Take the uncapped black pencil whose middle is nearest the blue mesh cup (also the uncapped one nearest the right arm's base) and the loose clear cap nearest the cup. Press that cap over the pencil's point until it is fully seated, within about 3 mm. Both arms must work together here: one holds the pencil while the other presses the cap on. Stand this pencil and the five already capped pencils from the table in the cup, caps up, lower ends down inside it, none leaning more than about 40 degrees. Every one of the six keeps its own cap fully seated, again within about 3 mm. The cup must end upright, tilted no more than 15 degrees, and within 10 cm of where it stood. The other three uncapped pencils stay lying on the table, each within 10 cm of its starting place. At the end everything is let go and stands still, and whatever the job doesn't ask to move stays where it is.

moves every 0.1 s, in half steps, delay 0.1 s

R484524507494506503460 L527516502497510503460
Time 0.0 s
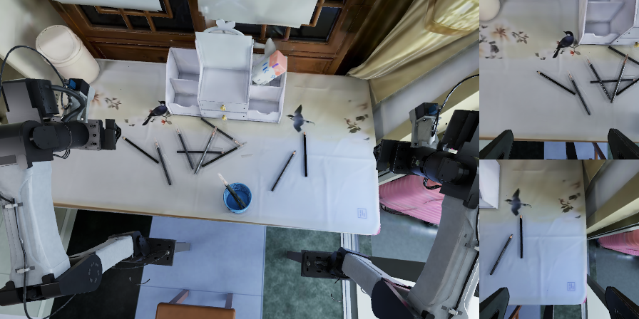C573 R590647302506587549600499490092 L411650317503588547600500494092

R471550514490512504460 L551530504496522504460
R463566519487518507460 L568544504494530506460
R466566519486524505477 L572544503496530507476
R469566519486526505489 L572542500496532510488
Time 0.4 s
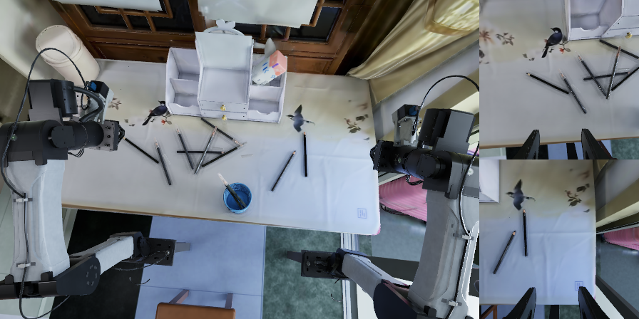C573 R583657304504591542599501488031 L421656319508590543598501480031

R468568522486528505500 L571540499496532510500
R468572522486528505500 L568542501496532510500
R467570521486528505500 L569546503496532510500
R467570521486528505500 L571550504493532510500
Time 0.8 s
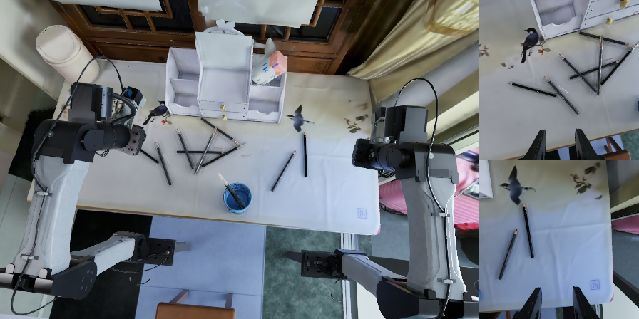C573 R576669307505594533598503478031 L433662319513591539593503462030

R466570522487528504500 L571552504493534510500
R466570522487528504500 L569552506494534511500
R464570521486526505500 L569552503494534511500
R464572521486526505500 L569552503494534511500
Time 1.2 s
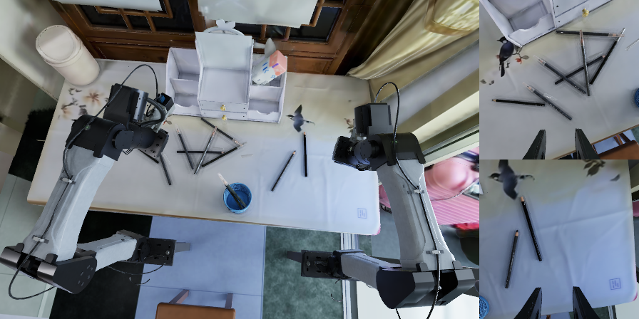C573 R570679310505597525595503470031 L444669320515593534585505448030

R463572522486526505500 L571552504493536510500
R461572520484526504500 L571552504493536510500
R461572520484526504500 L572552503493536510500
R460574522486526505500 L575550503494536508500
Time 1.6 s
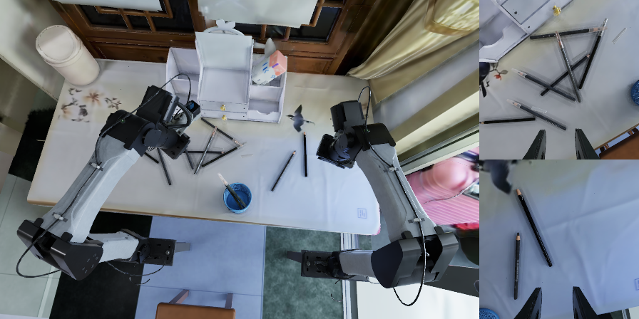C573 R563691313504599516591503460031 L456678320517595527574506433030

R459572520486524505500 L576544504497536508500
R467556515489520505500 L576540507498538507500
R474538511494516506500 L579534510500538506500
R479522512497512506500 L580530514499538504500
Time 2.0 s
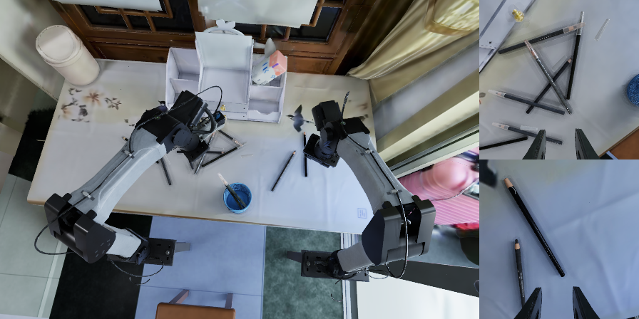C573 R558702316504600507587500451031 L468687320516597518560505421030

R483512508499508504500 L583532514499538504500
R487510507499504504500 L585534513497538503500
R489502508 L586534509499538501500
R491500508 L588534507497540500500
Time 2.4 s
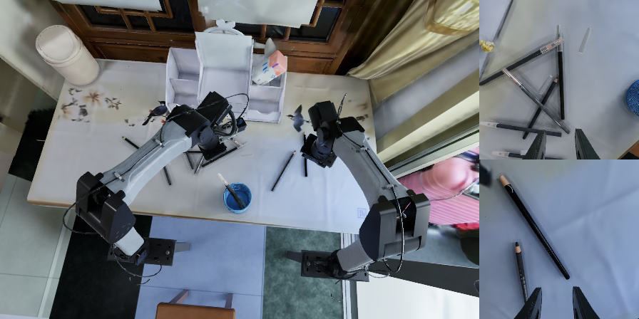C573 R557704316504600506585500448031 L481696322514598512543505410030

R491500508 L589534506497540500500
R491500508 L589536506496540501500
R493500507 L574544501494534500500
R494498508 L558546500496528499500
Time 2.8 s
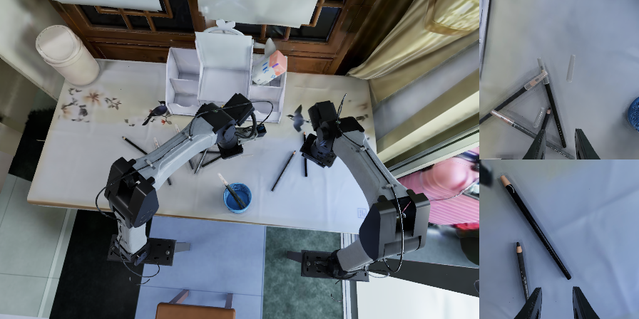C573 R557705316503600506585500447031 L492702324513599508528504404030

R496496507 L544542497496522499500
R498496507 L542532501497520497500
R498494507 L540524501499516496500
R498494507 L535520499499514496500
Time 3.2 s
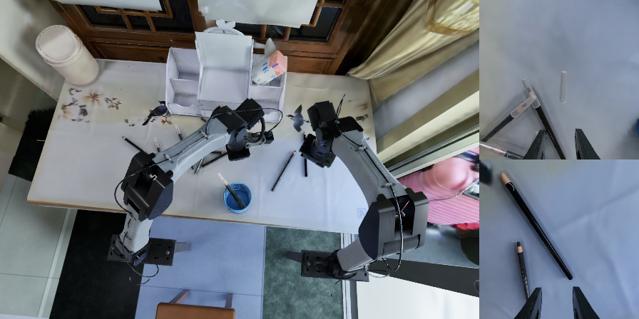C573 R556705316503600505585500447031 L497710323511599504519502402030

R500494506 L530514499500512494500
R500496503 L527512499499510493500
L523512498499508493500
L518516496497506494500
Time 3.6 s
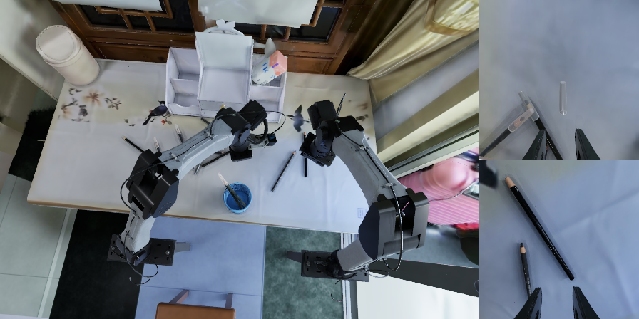C573 R556705317502600506585501447031 L499712324511599504515502401030

L516522493497506497500
L511526492496504499500
L510524490496504499500
L507522487494504500500
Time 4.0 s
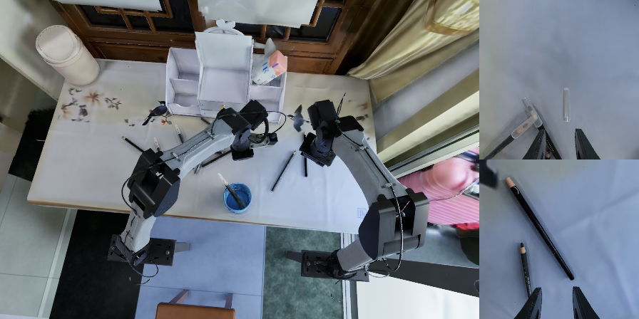C573 R556705317502600506585501447031 L500713325513599505515503401030

L506518486494504500500
L506518486494504500500
L506516486494504500500
L506516486494504500500
L506514489496504499500
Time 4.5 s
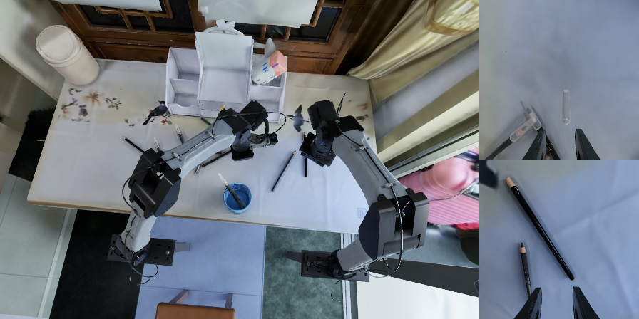C573 R556705317502600506585501447031 L501714324513599504515502401030

L504510493
L501504496
hold
hold
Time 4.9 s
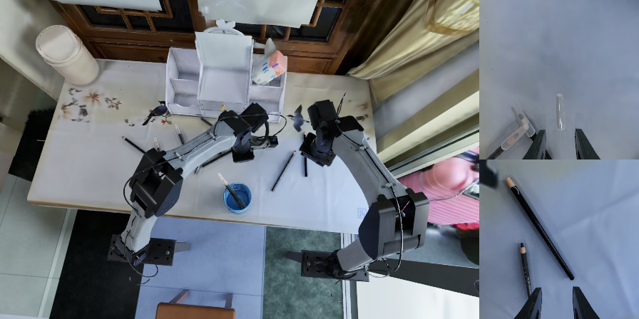C573 R556705317502600506585501447031 L501716323513599503513501401030

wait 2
L500510500
L500518500499496499500
L499522499
L499520499
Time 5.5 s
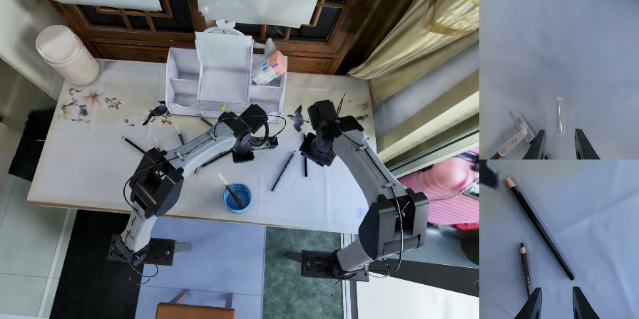C573 R556705317502600506585501447031 L501718323514599503513501401030

L497520500
L497520500
L499516501
L499514501
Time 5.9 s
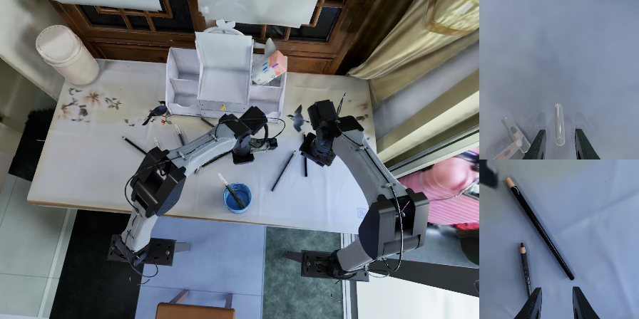C573 R556705317502600506585501447031 L501720323514599503513501401030

L500512503
L500510503
L499506501
L499504501
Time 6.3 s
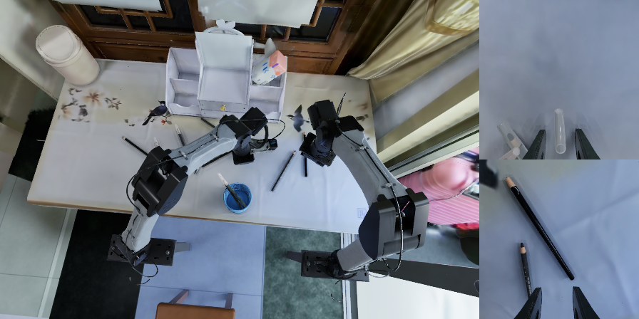C573 R556705317502600506585501447031 L502722323514599502513501401030

L499504501
L499504501
hold
hold
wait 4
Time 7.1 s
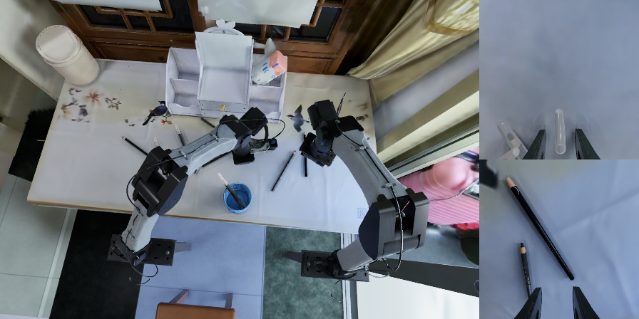C573 R556705317502600506585501447031 L502722323514599502514500401030

hold
hold
L499502501499500501495
L499502501499500501495
L497502500499500501490
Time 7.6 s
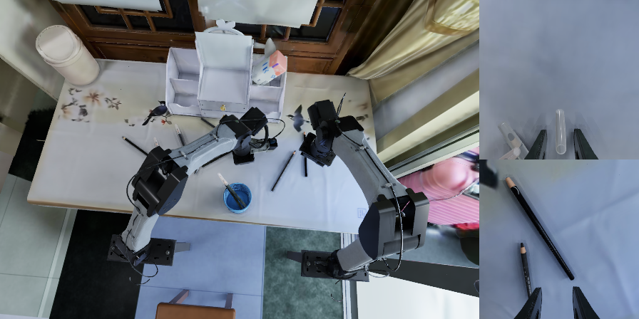C573 R556705317502600506585501447031 L502722324514599503515501401027

L499502499499500501490
L499502499499500501490
L499502499499500501491
L499502499499500501493
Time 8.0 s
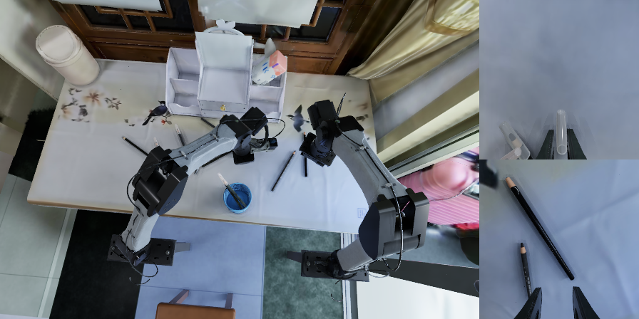C573 R556705317502600506585501447031 L502722324514599503515501401010

L499502499500500500495
L500502500500500500495
L499502499499500501495
L499490499499500501505
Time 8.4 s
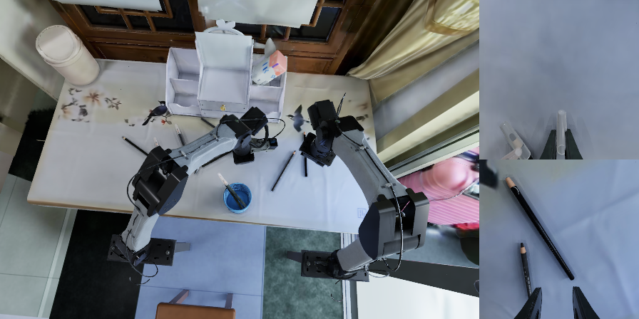C573 R556705317502600506585501447031 L502722324514599503515501401010

L500478500
L503448497499498496500
L507418496499498490500
L517392503503496483500
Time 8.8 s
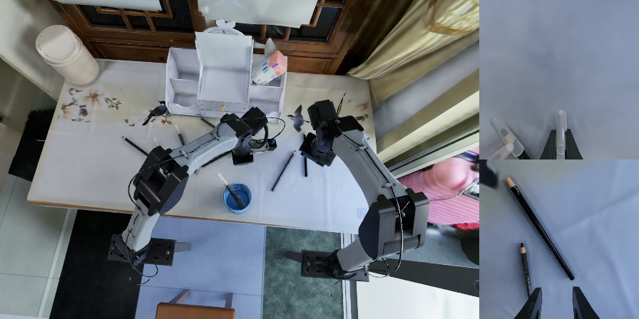C573 R556705317502600506585501447031 L500721321510599497515495401010

L524400513509496480500
L531388503508492468500
L533374491504490455500
L534356481500486445500
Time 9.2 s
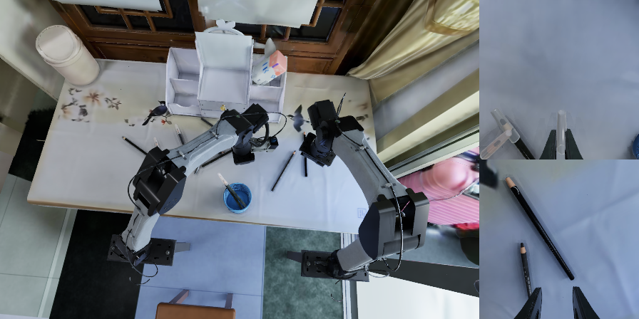C573 R556705317502600506585501447031 L502716320515599494517491402010

L533354477497484442500
R470502504 L527368474493484446500
R439502509 L525382471491484450500
R433504509 L519398473492488457500
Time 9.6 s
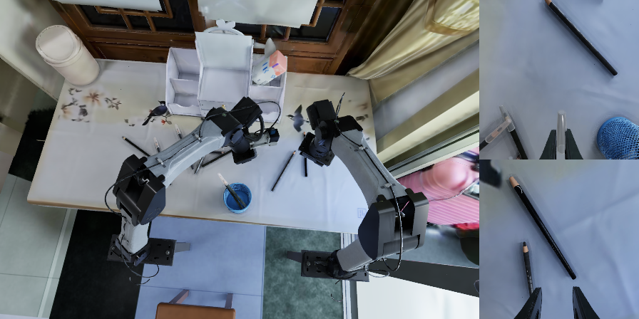C573 R552703318502600509586503449031 L507701316541591491522481404010

R442536506497506497500 L516394473492488457500
R455562505496508496500 L516388473492486455500
R466562502494508494500 L513394476497488459500
R487558496493506493500 L515388472494488456500
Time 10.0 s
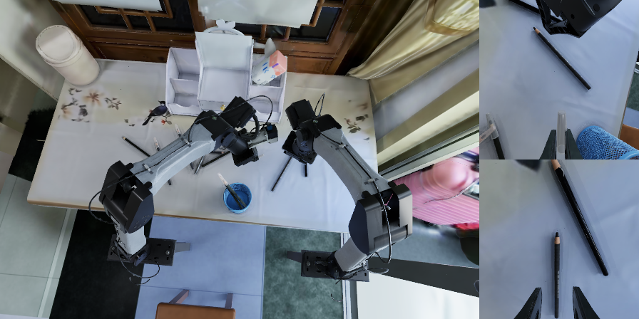C573 R542707320501600509586504449031 L510694313554583489524472407010

R503550494494506494500 L516384468492486452500
R511542492494504494500 L515376464490484449500
R516538485493504493500 L512370458485484447500
R517536481492502491500 L505372456484484449500
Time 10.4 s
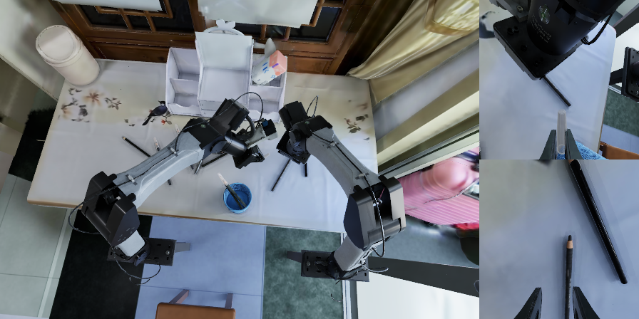C573 R539710321500600510585505448031 L515682309574567491524462411010

R516532482492502491500 L500380453481486449500
R516532482492502491500 L470400451481486449500
R516532482492502491500 L443416452480486450500
R513526488493502493500 L417432455478486454500
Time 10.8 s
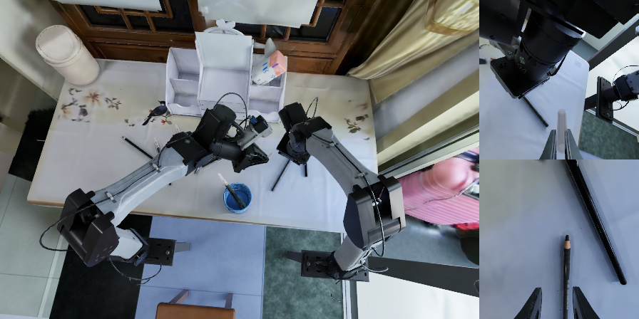C573 R540712320502600508585503447031 L514672304589544493519450416010

R509516492 L413440462480488459500
R504506499 L427448465484492466500
L438454468488496470500
L447458471491496473500
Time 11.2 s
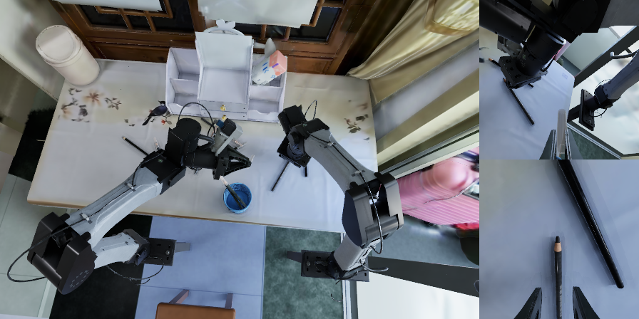C573 R541714319504600506585500447031 L502669301596527497515439422010

L451460472493496476500
L457460475496498479500
L465460478499498482500
L468462481502498484500
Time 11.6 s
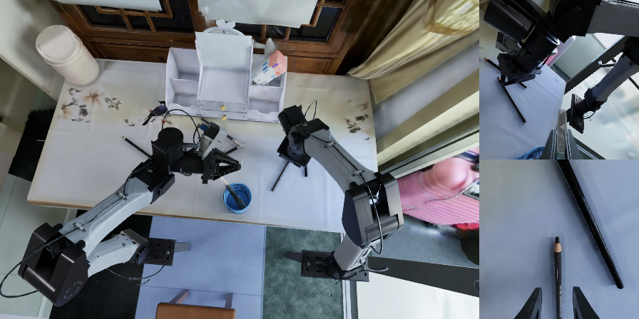C573 R541714319504600506585500447031 L496668299598517498510433426010

L475464483504498487500
L475464485504498487500
L475464485507496487500
L473464487506496486500
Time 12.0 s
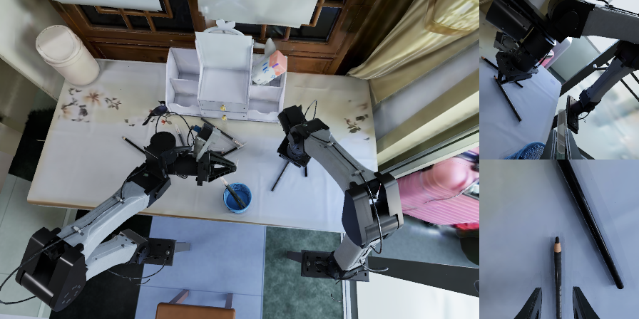C573 R541715319504600506585500447031 L494667298599514498508430429010

L476464487507496487500
L483468488507498490500
L486468488509498492500
L489468491510498493500
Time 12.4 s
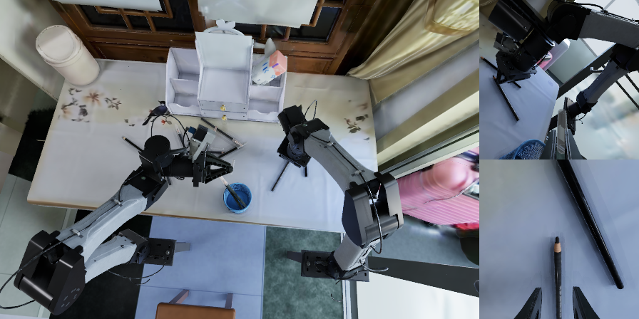C573 R541715319504600506585500447031 L492667297599511499507429430010

L489468491511498495500
L489468491513498493500
L490466493513498493500
L492472494511498495500
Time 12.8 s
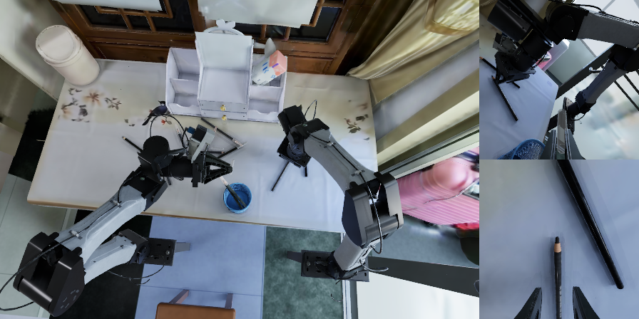C573 R541715319504600506585500447031 L491665297600510499506430429010

L496484496507498496500
L497494500
hold
hold
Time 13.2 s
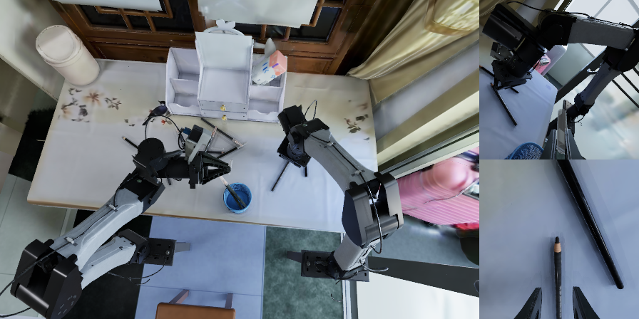C573 R541715319504600506585500447031 L491663296600508500505433426010

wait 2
R500510497
R500520497
R503528492
R503524489
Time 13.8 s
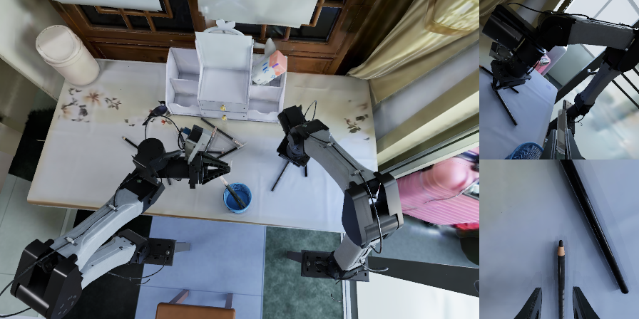C573 R541716320503600508585501447031 L491663296600508500505432426010

R504522490
R502520493
R502520493
R502518493
